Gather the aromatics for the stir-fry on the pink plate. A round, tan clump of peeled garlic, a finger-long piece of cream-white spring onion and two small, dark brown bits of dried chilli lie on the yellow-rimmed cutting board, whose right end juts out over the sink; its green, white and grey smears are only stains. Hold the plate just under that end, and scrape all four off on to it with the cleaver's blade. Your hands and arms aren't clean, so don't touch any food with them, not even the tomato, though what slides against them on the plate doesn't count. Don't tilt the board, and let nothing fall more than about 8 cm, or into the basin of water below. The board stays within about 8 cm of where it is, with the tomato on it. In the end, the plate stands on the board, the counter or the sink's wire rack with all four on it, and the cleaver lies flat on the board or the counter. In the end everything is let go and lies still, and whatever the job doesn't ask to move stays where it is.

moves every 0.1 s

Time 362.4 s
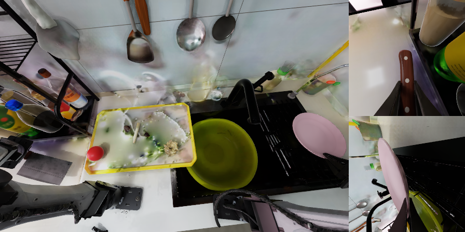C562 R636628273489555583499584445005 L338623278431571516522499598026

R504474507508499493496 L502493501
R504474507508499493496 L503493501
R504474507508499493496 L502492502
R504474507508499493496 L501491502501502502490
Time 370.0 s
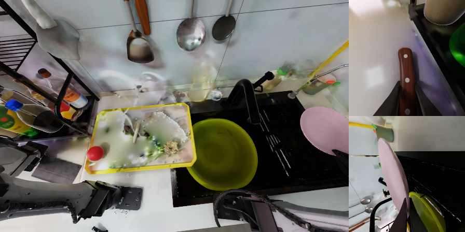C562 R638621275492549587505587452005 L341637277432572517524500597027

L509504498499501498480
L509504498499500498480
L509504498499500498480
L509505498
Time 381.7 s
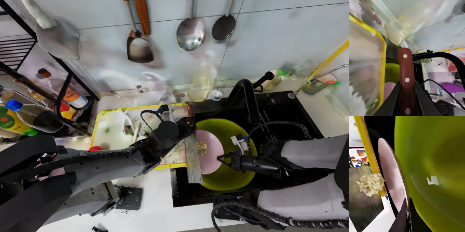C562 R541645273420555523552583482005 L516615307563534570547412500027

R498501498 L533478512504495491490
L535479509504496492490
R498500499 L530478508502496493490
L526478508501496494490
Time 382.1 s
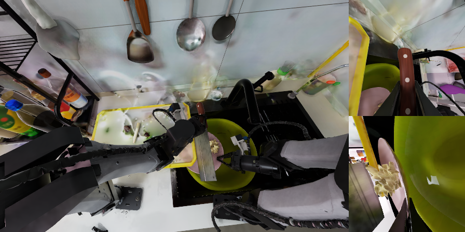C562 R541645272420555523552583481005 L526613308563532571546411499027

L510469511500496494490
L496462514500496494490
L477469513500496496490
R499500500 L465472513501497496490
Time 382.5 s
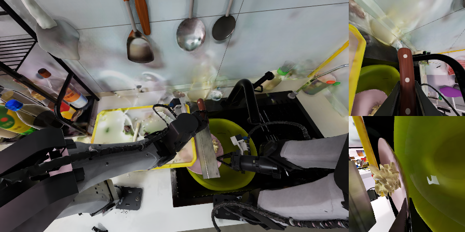C562 R540645272420555522552583481005 L524609312560534572546411503027

R500500501 L459479511501498497490
L469490505
R502500507501500500496 L471493503501501501490
R504500512 L470490505
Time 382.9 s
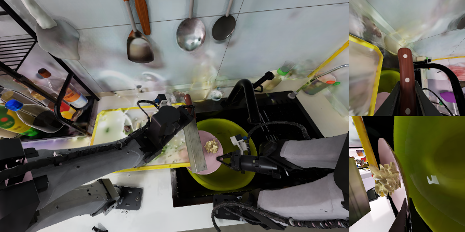C562 R540645272420556522552583481005 L512608315557537573548413507027

R506500517502500500496 L463486506503502499490
R506500516 L471484507504501498490
R506500517502501501496 L473485506504502498490
R505501518 L473488504504504499490
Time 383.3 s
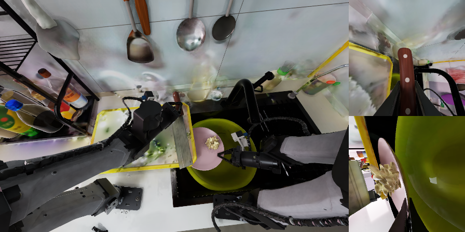C562 R542645277420556523553583483005 L500608319555538574549413508027

R506501522 L465491505503504499490
R505501519 L472489505504502499490
R505500519501501500496 L476489504504503499490
R504500518 L475490503504504499490
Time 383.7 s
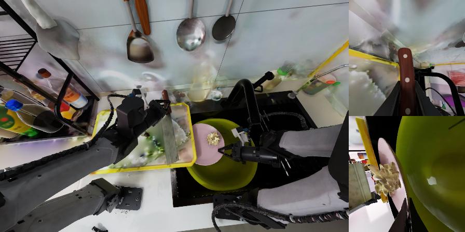C562 R543645281420556523554583483005 L489608322553539575550414509027

R505501521 L467492504503504500490
R505501518 L473491504503503500490
R505501519502502501496 L477490503504505500490
R505501520 L476489504504506500490
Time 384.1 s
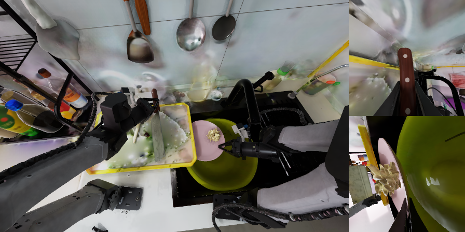C562 R544645285421557523554582483005 L478609325551541576551415511027

R505501523 L469488507504505500490
R505501521 L476486507505504500490
R505500518 L480484508505505500490
R504501516 L478482511506506499490
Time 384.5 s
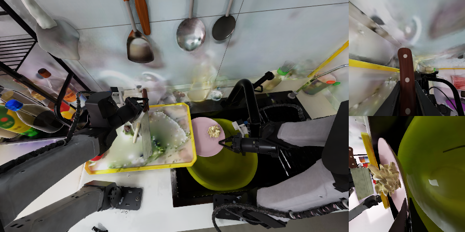C562 R545645290421556524554583483005 L467610327550542576552416513027

R504501516 L470482515505505500490
R503501514 L475485513505504500490
R503500511 L478489510504505500490
R502501508 L477492507503506500490
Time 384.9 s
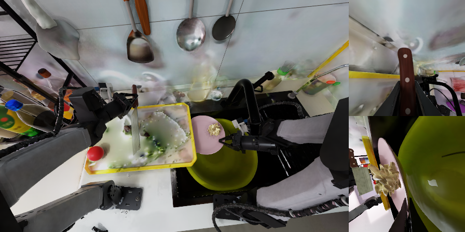C562 R546645292421556524554583483005 L454609331549542577553416512027

R502501507 L474494508502505500490
R502501507 L477493508503504500490
R502501507 L485494505503505500490
R502501506 L490496502503506499490
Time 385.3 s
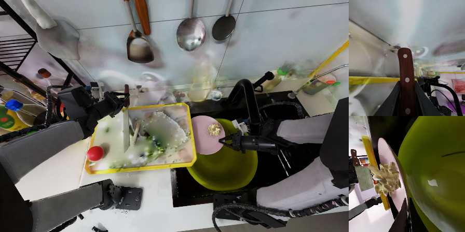C562 R546645292421556524553583483005 L445610333548543577553416513027

R502501506 L491497502503505499490
R502501506 L492496502503504499490
R503500506 L495494503503504499490
R503500505501500500496 L496493503503504499490
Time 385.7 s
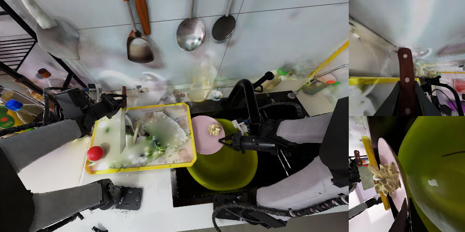C562 R546645292421556524553583482005 L441612333548543576553417514027

R503500505 L497492503503504499490
R502501504 L497494502503503499490
R502501502 L498496502503503499490
R502501501 L499496502503503499490
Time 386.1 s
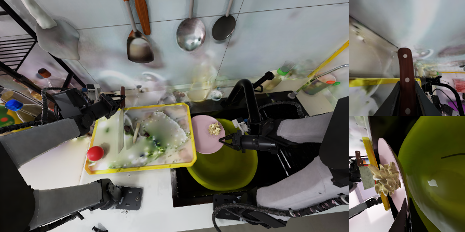C562 R546645292421556524553583483005 L439613333548544576554417514027

R502501501 L500495502503503499490
R501501501 L501492502503503499490
R501501501 L502491502504503499490
R501501501 L502491503504503499490
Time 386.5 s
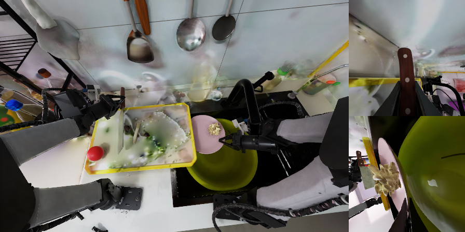C562 R546645292421556524553583483005 L439614333549544575554417514027

R502501501 L502491503503503499490
R502501501 L502491503503503499490
R501501501 L502491503503503499490
R501501501 L502491503503503499490
R501501501 L502491502503503499490
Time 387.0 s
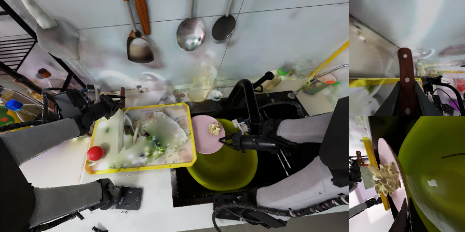C562 R546645292421556524553583483005 L439614333549544575554417513027

R502501501 L502491502503502498490
R501501501 L502491502503502498490
R501501501 L502491502503502498490
R501501501 L502491502503502498490
R502501501 L502491502503502498490
R501501501 L502491502503502498490
R501501501 L502491502503502498490
L502491502503502498490
R501501502 L502491503503502499490
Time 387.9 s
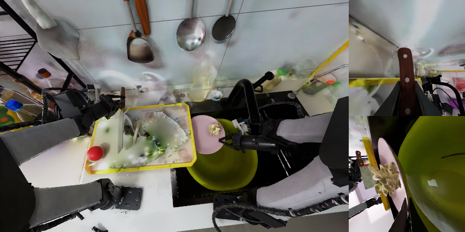C562 R546645292421556524553583483005 L439614333550543575554417512027

R501501502 L501492503503502499490
R501501502 L500493503
R502500502 L500495502
R502500502 L500496502
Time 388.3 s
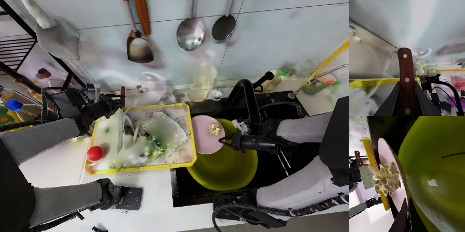C562 R546645292421556524553583483005 L440613333551542575553416510027

R502500502 L500497502
R501500502 L500497502
R501500502 L500497502
L500502502502500501490
R501500502 L501507502503499501490
R501500502 L510514502503499501490
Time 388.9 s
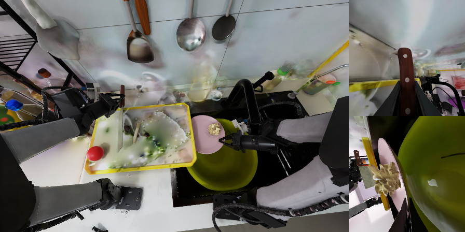C562 R546645293421556524553583483005 L439612334551540576554416508027

L520521501
L532518501501500499490
L537510504501500498490
L538500506503498497490
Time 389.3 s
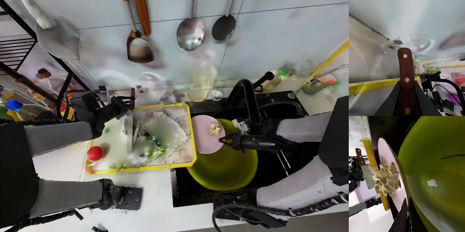C562 R546646293421556524553583483005 L451617334555538574553415505027

L538496507503497496490
L523498504502495497490
L523500503501494497490
L526500502501494497490
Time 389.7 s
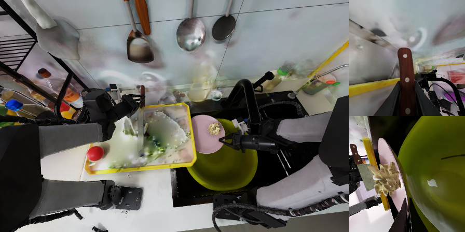C562 R546645293420556524553583483005 L462615335558534574549413501027

L519501502501494498490
L525501500501495498490
L527501500501494499490
L518501501501493500490
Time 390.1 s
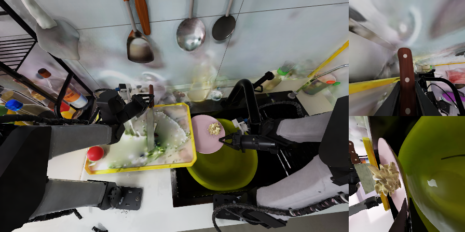C562 R546645293420556524553583483005 L473614334560532573548412500027

L524500500502495499490
L525499501502495499490
L518500502502494500490
L525496501502496499490
